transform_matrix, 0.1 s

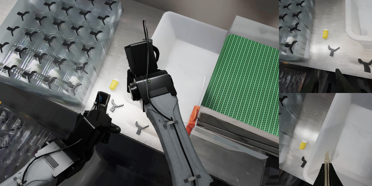R 448 107 155, 48 20 -85, 36 -93 -2, 10. L 301 194 107, 69 17 -70, 11 -99 -13, 34. Camera 151 0 781, 36 15 -92, 38 -93 0
right matrix: 0.800 0.359 0.480 0.448 0.296 -0.933 0.204 0.107 0.521 -0.021 -0.853 0.155; gripper: 0.010
left matrix: 0.712 0.105 0.695 0.301 -0.020 -0.985 0.170 0.194 0.702 -0.135 -0.699 0.107; gripper: 0.034

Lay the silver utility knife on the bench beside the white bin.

right matrix: 0.822 0.278 0.497 0.414 0.197 -0.958 0.209 0.111 0.534 -0.074 -0.842 0.187; gripper: 0.004
left matrix: 0.533 0.193 0.824 0.278 -0.003 -0.973 0.230 0.183 0.846 -0.125 -0.518 0.139
